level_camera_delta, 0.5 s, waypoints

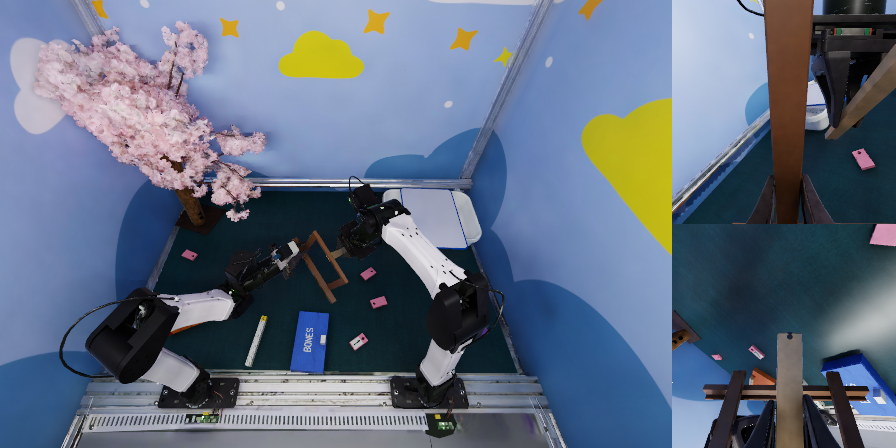R 25 694 466, -45 88 16, 55 42 -72, 19. L -84 680 468, 80 -1 61, 55 43 -72, 18. Camera 894, 1 78 63, 100 -1 0

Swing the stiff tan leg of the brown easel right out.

R506495501503503497481 L501498499501500500482
